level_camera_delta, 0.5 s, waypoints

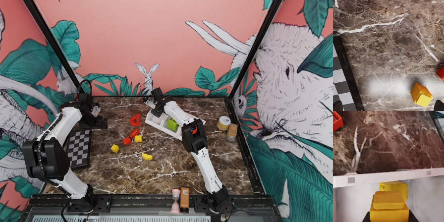R -59 793 650, -24 84 48, 52 -31 79, 31. L -384 735 476, -1 98 22, 100 0 3, 91. Camera 887, 1 77 63, 100 -1 0

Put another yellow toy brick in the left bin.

R482553490492494497469 L500500500
